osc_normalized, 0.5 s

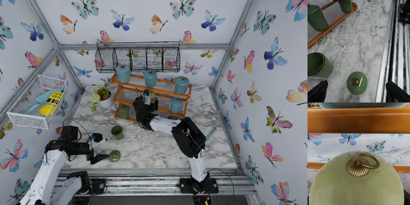R 463 -35 199, 96 -19 -19, -20 -98 -1, 89. L 156 192 152, 25 -77 -59, -95 -31 1, 88. Camera -122 -59 872, 63 -1 -78, -1 -100 0

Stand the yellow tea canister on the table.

[0.001, -0.003, 0.001, 0.000, 0.000, 0.000, -1.00, 0.000, 0.000, 0.000, 0.000, 0.000, 0.000, -1.00]
